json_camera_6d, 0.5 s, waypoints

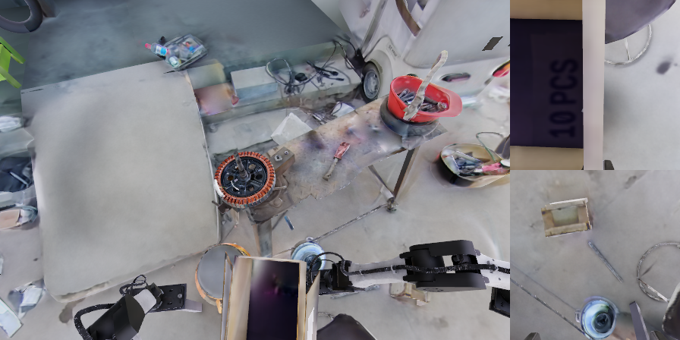R 709 376 731, 28 53 80, -46 80 -37, 65. L -5 585 648, 52 29 80, -6 95 -31, 6. Camera 1529, -2 -52 -86
{"right": {"position": [0.709, 0.376, 0.731], "rotation": [0.844, 0.266, -0.466, -0.461, 0.805, -0.374], "gripper": 0.065}, "left": {"position": [-0.005, 0.585, 0.648], "rotation": [0.852, -0.116, -0.510, -0.057, 0.949, -0.311], "gripper": 0.006}}

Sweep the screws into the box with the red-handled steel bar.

{"right": {"position": [0.709, 0.376, 0.731], "rotation": [0.844, 0.267, -0.466, -0.461, 0.805, -0.374], "gripper": 0.066}, "left": {"position": [-0.040, 0.579, 0.730], "rotation": [0.936, 0.054, -0.348, -0.082, 0.994, -0.066], "gripper": 0.000}}
